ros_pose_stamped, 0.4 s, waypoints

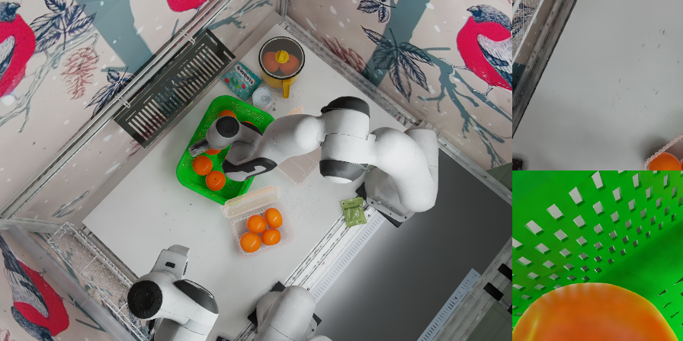R 575 9 66, 23 12 -96, -31 -93 -19, 70. L 299 396 452, 0 0 -100, 42 -91 1, 0. Camera 211 190 1523, 12 -14 -98, -74 -67 1
right_pose: {position: {x: 0.5747, y: 0.0087, z: 0.0660}, orientation: {x: -0.977, y: 0.166, z: -0.106, w: 0.079}}
right_gripper: {position: 0.0697}
left_pose: {position: {x: 0.2989, y: 0.3958, z: 0.4524}, orientation: {x: 0.977, y: 0.214, z: 0.002, w: 0.003}}
left_gripper: {position: 0.0000}

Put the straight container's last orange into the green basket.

right_pose: {position: {x: 0.5764, y: 0.0156, z: 0.0543}, orientation: {x: -0.975, y: 0.178, z: -0.102, w: 0.086}}
right_gripper: {position: 0.0656}
left_pose: {position: {x: 0.2990, y: 0.3958, z: 0.4523}, orientation: {x: 0.977, y: 0.213, z: 0.002, w: 0.003}}
